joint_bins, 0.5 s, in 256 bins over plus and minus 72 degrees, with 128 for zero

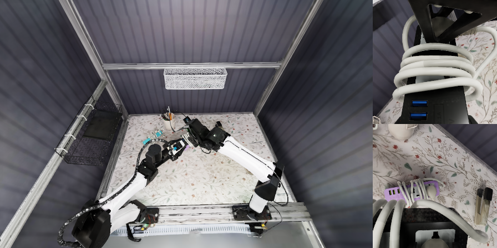R joints 51 102 108 -60 30 2, 345 -13 290, 70 9 -70, 47 -80 37, 29. L joints -29 65 35 20 17 30, 307 73 246, 67 -72 -17, -71 -55 -45, 49. Camera -86 49 912, 63 -1 -78, -2 -100 -1

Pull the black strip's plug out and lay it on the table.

128 128 128 128 128 128 0 131 132 123 142 134 127 103
